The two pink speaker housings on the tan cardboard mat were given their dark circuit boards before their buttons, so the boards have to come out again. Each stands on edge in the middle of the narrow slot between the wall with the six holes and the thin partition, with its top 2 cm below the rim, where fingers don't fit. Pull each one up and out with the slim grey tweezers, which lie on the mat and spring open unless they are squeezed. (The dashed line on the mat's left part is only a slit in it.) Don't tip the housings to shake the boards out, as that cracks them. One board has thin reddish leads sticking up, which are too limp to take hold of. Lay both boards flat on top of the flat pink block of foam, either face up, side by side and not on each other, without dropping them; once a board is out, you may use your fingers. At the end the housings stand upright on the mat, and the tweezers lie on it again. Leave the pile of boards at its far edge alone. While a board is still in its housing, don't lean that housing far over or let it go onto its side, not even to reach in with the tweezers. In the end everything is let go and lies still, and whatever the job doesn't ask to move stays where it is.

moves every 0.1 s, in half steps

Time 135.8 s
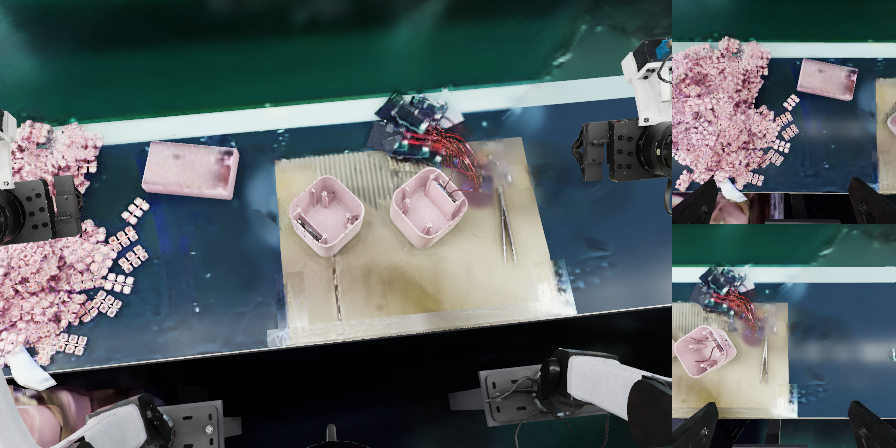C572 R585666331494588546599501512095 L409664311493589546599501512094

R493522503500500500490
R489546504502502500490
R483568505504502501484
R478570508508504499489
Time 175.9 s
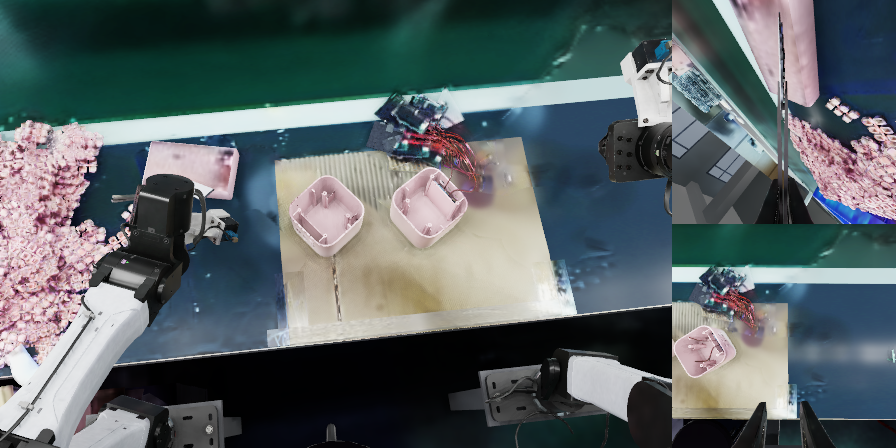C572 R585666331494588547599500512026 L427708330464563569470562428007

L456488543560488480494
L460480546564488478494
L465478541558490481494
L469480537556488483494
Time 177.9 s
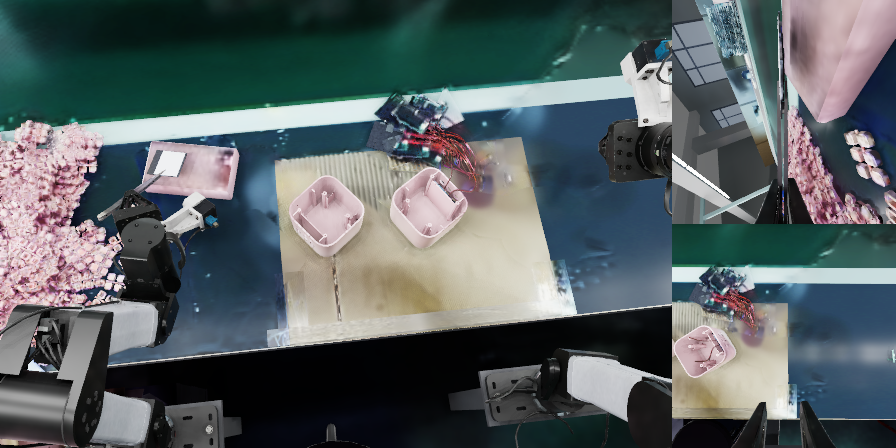C572 R585666331494588547599500512026 L415720335457533584496593462007

L495470505517498497494
L497474506512498498494
L497480504510500500494
L500488502
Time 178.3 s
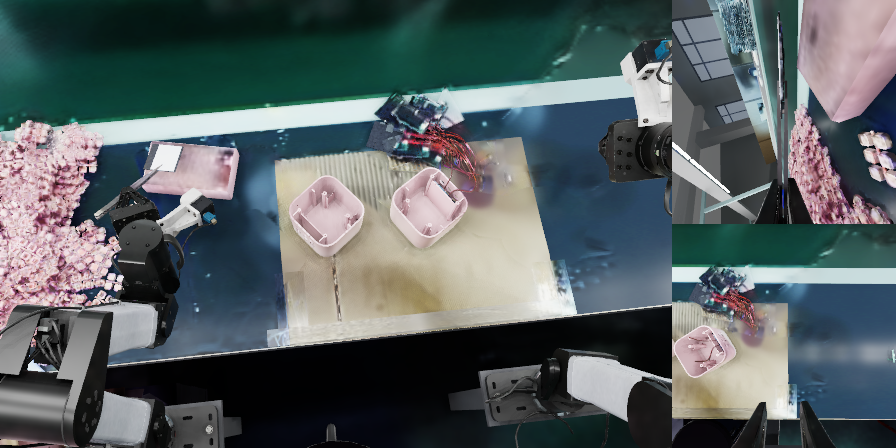C572 R585666331494588547599500512026 L414717336457528586498594467007

L500492502
L500496502
hold
hold
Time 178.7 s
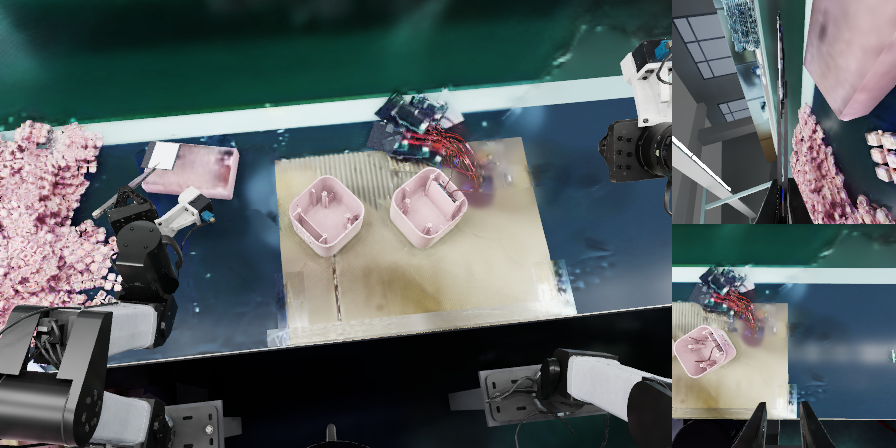C572 R585666331494588547599500512026 L414717336457527586498595469007

hold
hold
L502508500
L502516500
L502524500
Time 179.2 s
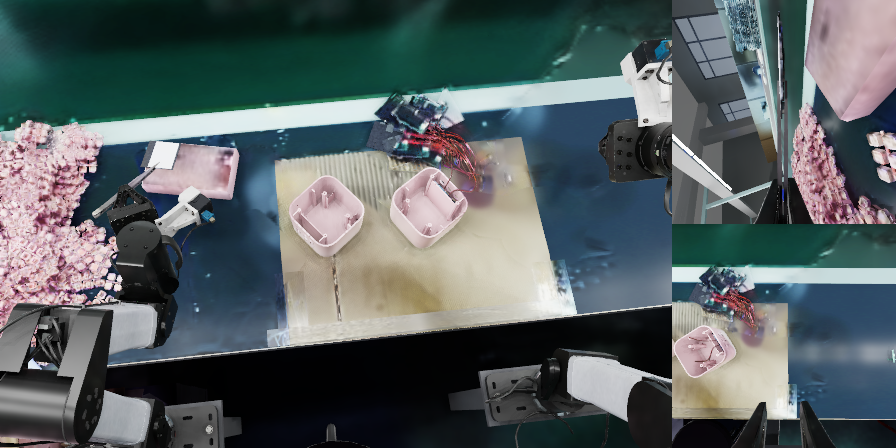C572 R585666331494588547599500512026 L414717336457527586497595469007

L502532498
L502528498
L502520500
L502516502
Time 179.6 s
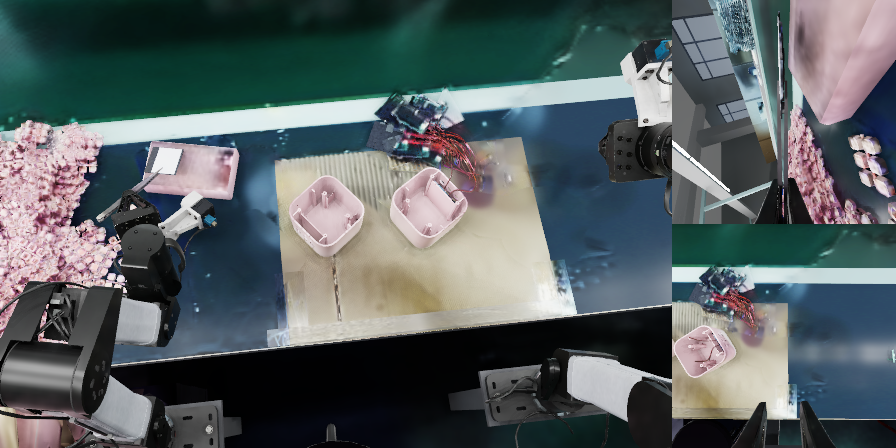C572 R585666331494588547599500512026 L414721336457528586497595468007

L502518500
L502522500
L502516498
L502510500
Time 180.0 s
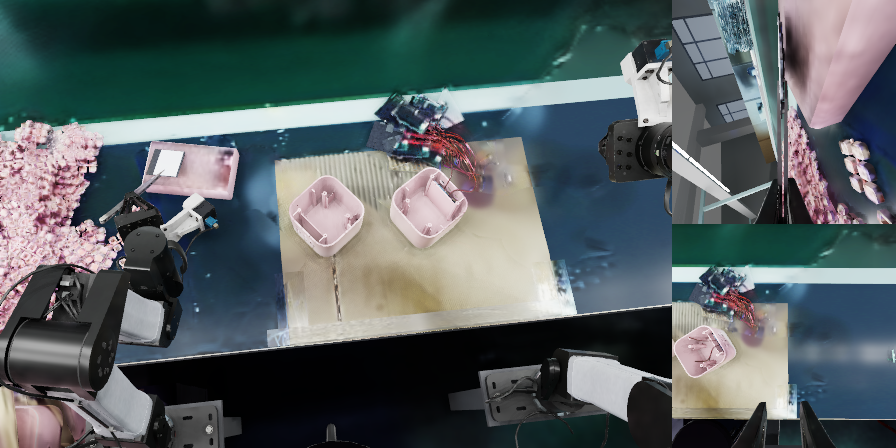C572 R585666331494588547599500512026 L414724336457527586497595468007

L502504500
L502506500498500500514
L502508498
L502510498
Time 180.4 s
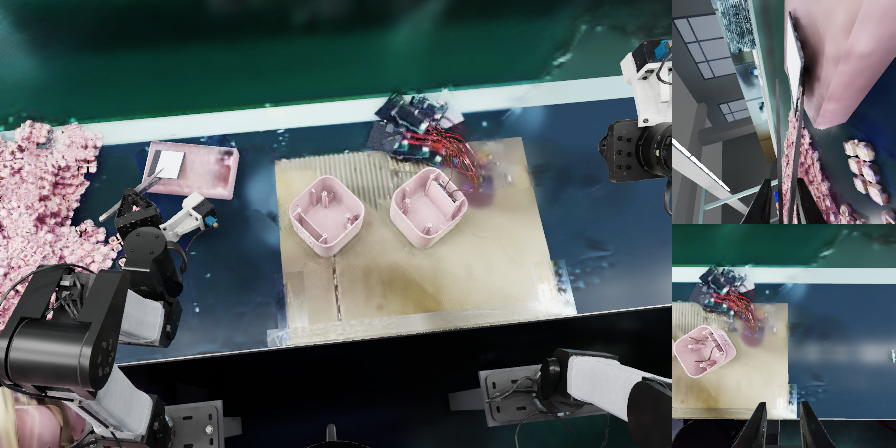C572 R585666331494588547599500512026 L414723336457526586497595469019

L502510498496500499491
L502510498496500499490
L502508498496500499494
L500508498
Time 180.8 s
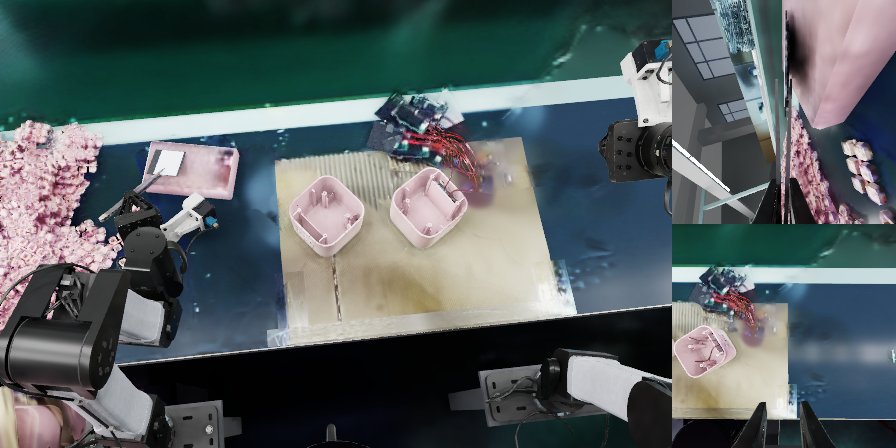C572 R585666331494588547599500512026 L414723336457527586497595469009

L500506500
hold
hold
hold
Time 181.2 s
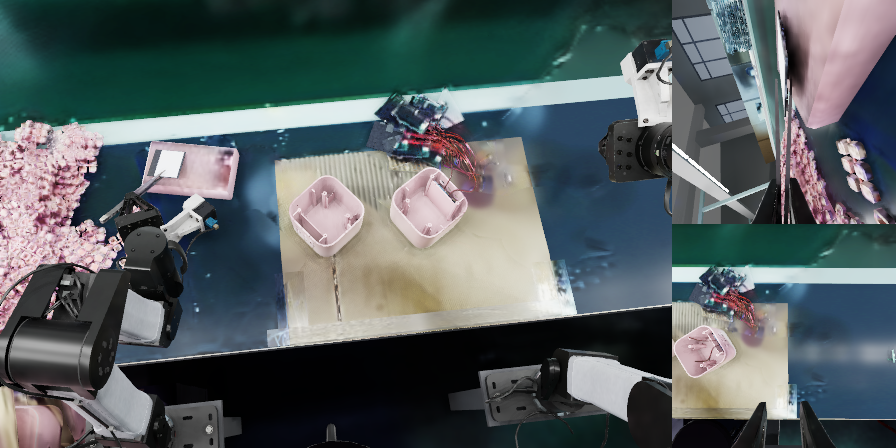C572 R585666331494588547599500512026 L414724336456528585497595467009

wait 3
L499498496
L500500490
L498500477
L498500465
L499486455499500494500
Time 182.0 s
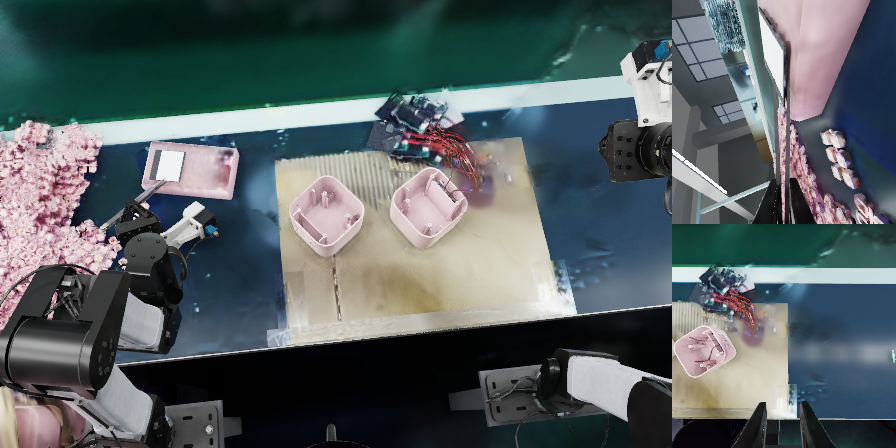C572 R585666331494588547599500512026 L414726332456531584498593464009

L501466456500498486500
L520448455494496475491
L539456452480494464491
L560484447466494462495
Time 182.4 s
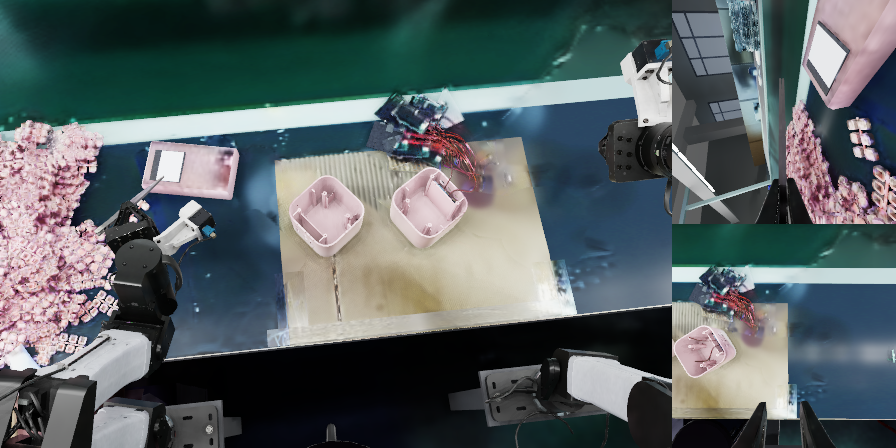C572 R585666331494588547599500512026 L418712328461531587510595471006

L564506446456492462495
L555530440450490469495
L549534435454488474495
L551518436461486477495
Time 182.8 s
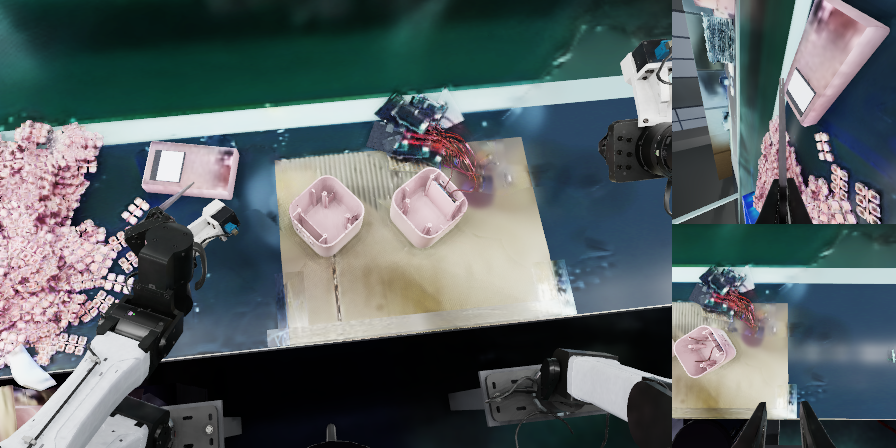C572 R585666331494588547599500512026 L431710324469551580526586456006

L558500443468486476495
L536494455479486482495
L533494459480484484495
L542500458478484484495
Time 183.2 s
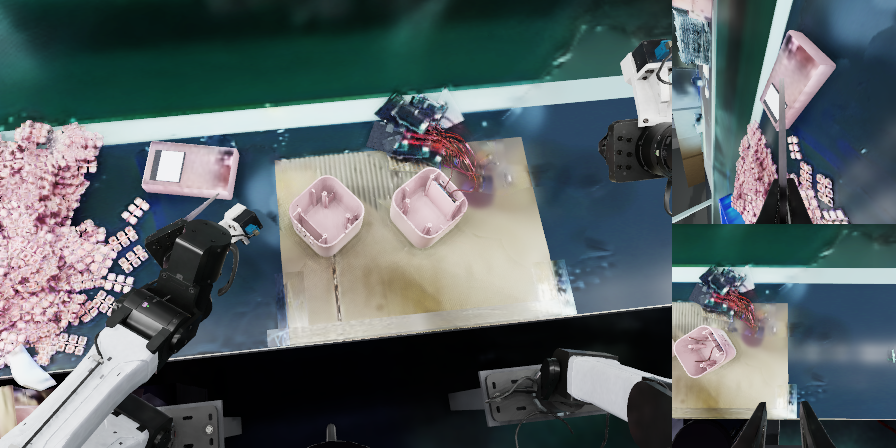C572 R585666331494588547599500512026 L441709319474563573537577447006

L562490460479488482495
L544488469486488485495
L540492468486486485495
L546498465484486485495
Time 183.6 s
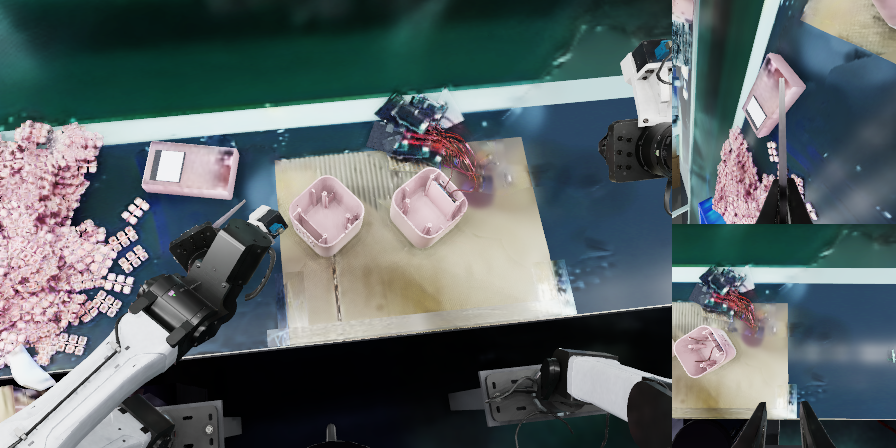C572 R585666331494588547599500512026 L452707315478570568545569443006

L565492466483488481495
L549490474489492484495
L547496472487490484495
L554502469485490483495
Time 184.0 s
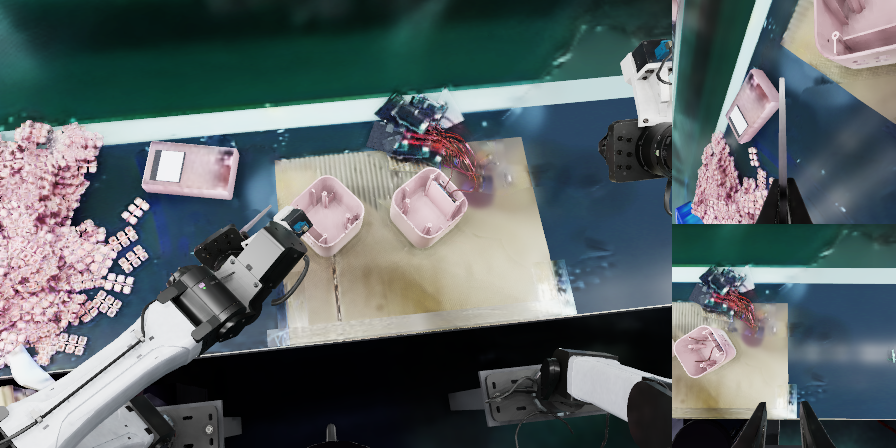C572 R585666331494588547599500512026 L463706312483576563553561441006

L572502470483492481495
L555500475487494484495
L551502474485492481495
L557508473483492481495
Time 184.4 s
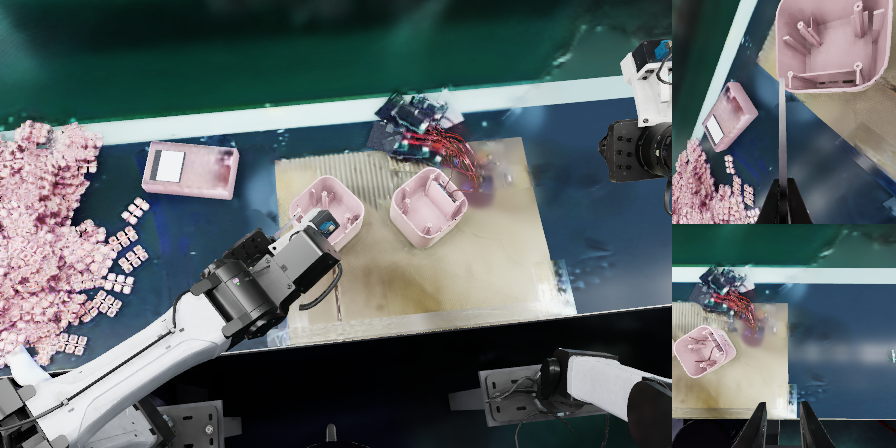C572 R585666331494588547599500512026 L474706309489581558560552439006

L574510472481494479495
L557510475485496483495
L555516477485494481495
L559522477483494479495
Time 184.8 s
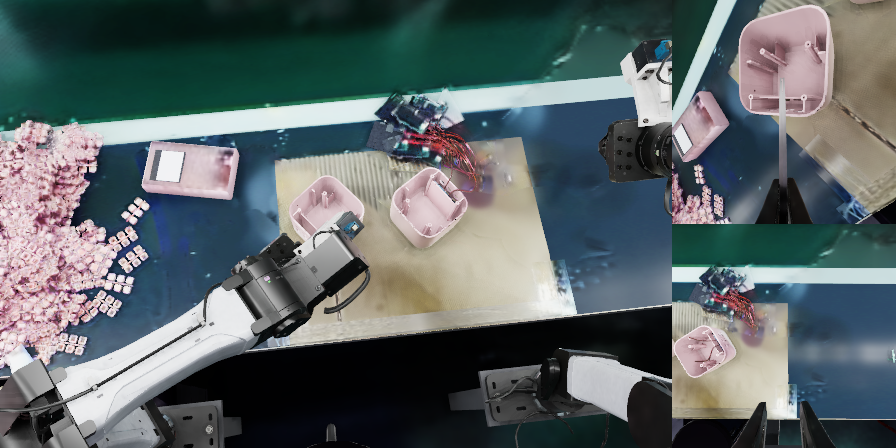C572 R585666331494588547599500512026 L484709306497585552566541437006

L575528476482494475495
L560518482485496479495
L557526485486494475495
L559536488485494471495
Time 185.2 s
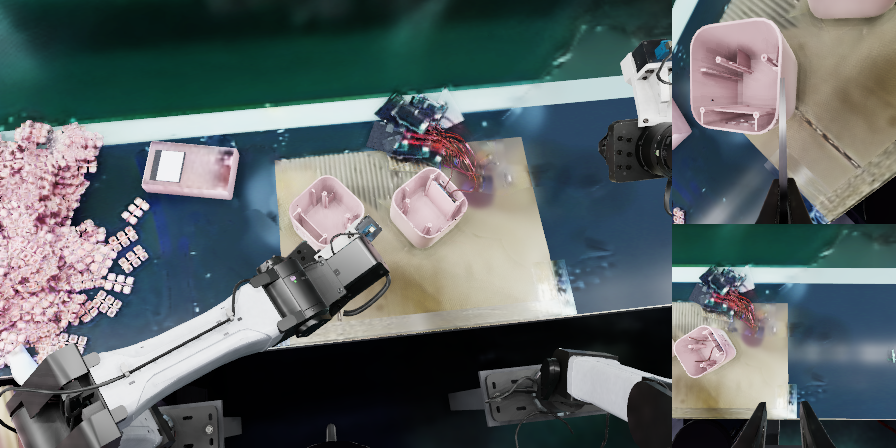C572 R585666331494588547599500512026 L493714304504589545572528436006

L565548489485494469495
L555568487483496469495
L541578485483498469495
L531576487482498473495
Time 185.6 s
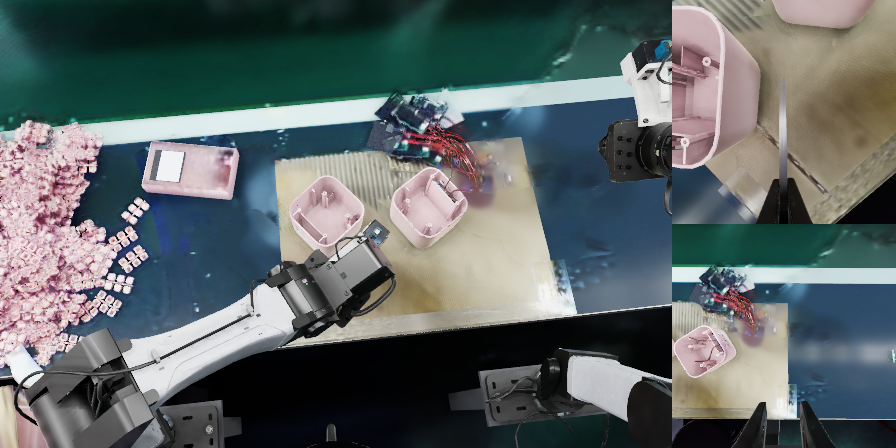C572 R585666331494588547599500512026 L500725301516592537576513437006

L530560493486498473495
L526544502492498478495
L516536503497500483495
L510532502498500489495
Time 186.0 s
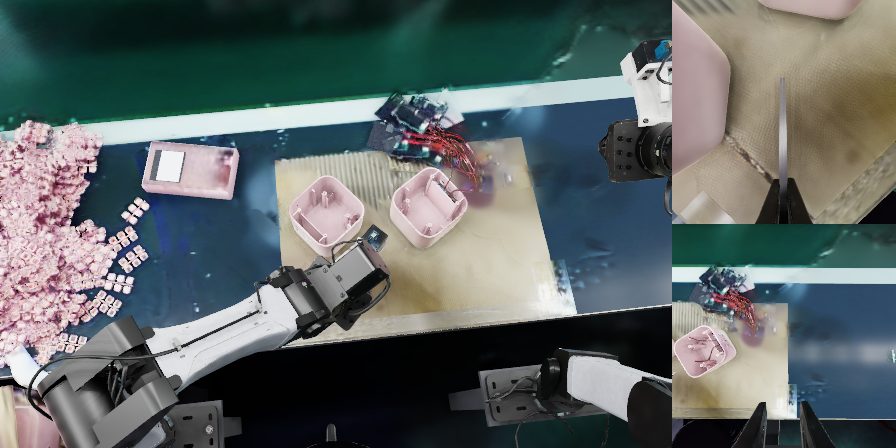C572 R585666331494588547599500512026 L504732301524591533578502437006

L504530501499500494495
L500526502
L496524501
L494524501
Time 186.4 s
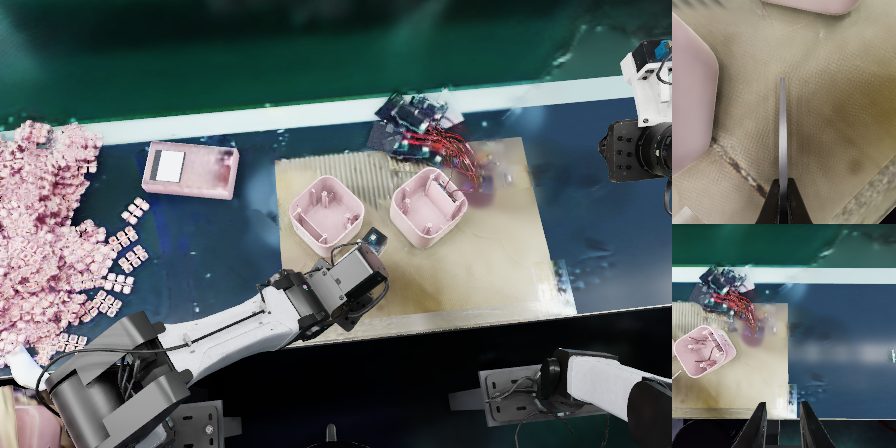C572 R585666331494588547599500512026 L505735301526591533578500438006

L494526501
L492524501
L490520498
L490514498
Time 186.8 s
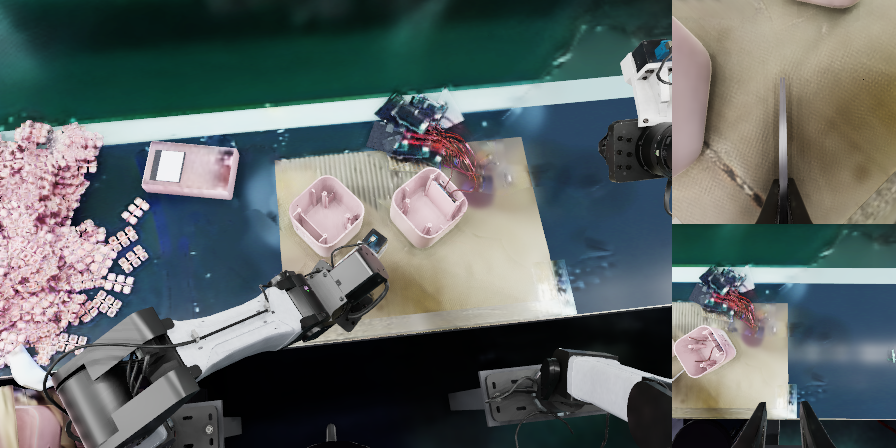C572 R585666331494588547599500512026 L505737301526591533578500438006

L490510498
L490510498
L488510498
L490510498
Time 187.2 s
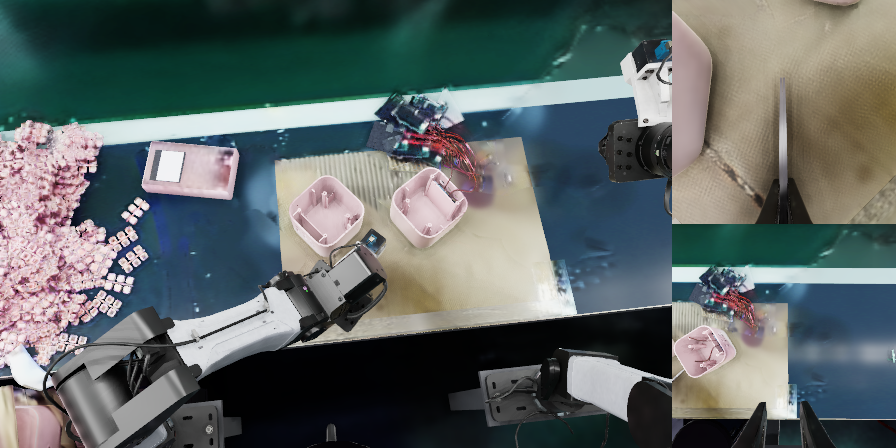C572 R585666331494588547599500512026 L504738301526591533578500438006

L494506499498502502529
L498502498500502502529
L496502497500502502521
L496504497
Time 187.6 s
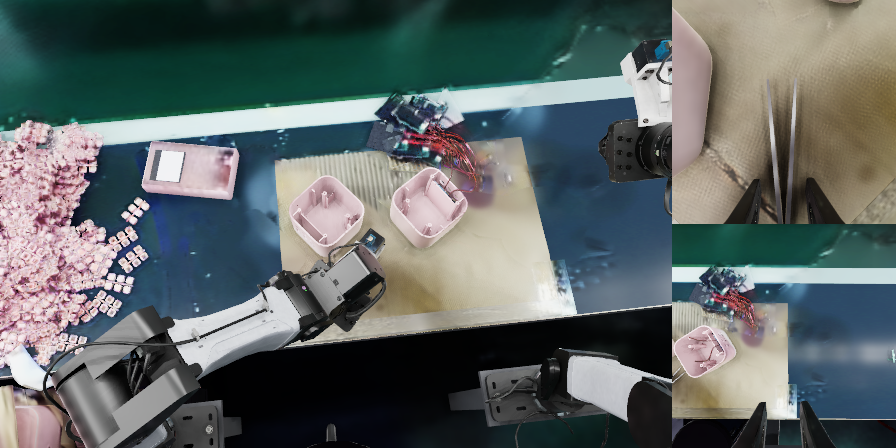C572 R585666331494588547599500512026 L504738301527591533578499438033

L496502497
L496502497
L496502497
L496502499
L496502497
L496502497
L496502499
L496502499
L496502499
L496502497
L496502499
L496502499
L496502497
L496502497
L496502497
L496502499
L496502499
L496502499
L496502497
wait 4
L493496495
L490490490
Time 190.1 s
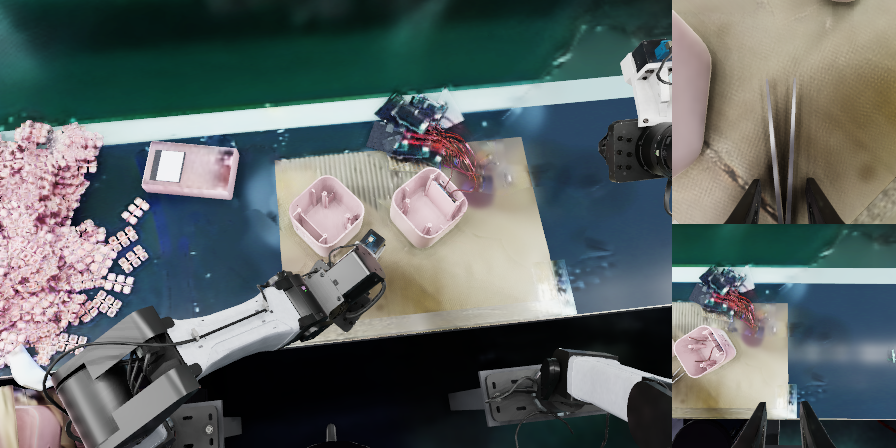C572 R585666331494588547599500512026 L504738301527591533578500437033

L480482476
L473472467
L472466461
L481462466
